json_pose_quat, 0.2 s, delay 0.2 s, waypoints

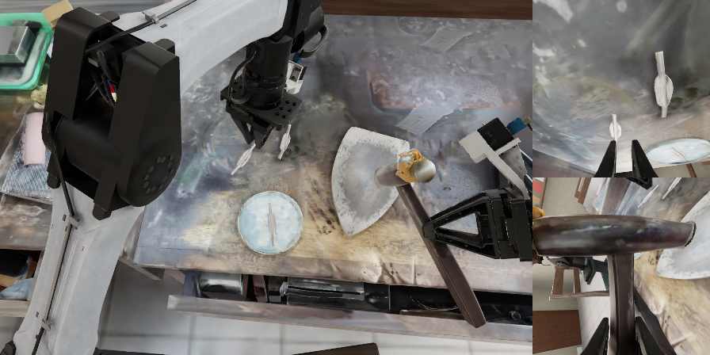R 205 -177 117, -3 91 -42, 47 -36 -81, 25. L 362 56 37, -24 14 -96, -49 -87 -1, 16. Camera 56 -3 570, 41 6 -91, 7 -100 -4
{"right": {"position": [0.205, -0.177, 0.117], "rotation": [0.526, -0.815, -0.211, -0.121], "gripper": 0.025}, "left": {"position": [0.362, 0.056, 0.037], "rotation": [0.038, -0.958, 0.249, 0.133], "gripper": 0.016}}

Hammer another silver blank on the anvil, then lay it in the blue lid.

{"right": {"position": [0.205, -0.178, 0.117], "rotation": [0.528, -0.814, -0.211, -0.121], "gripper": 0.000}, "left": {"position": [0.368, 0.063, 0.045], "rotation": [0.043, -0.957, 0.249, 0.141]}}
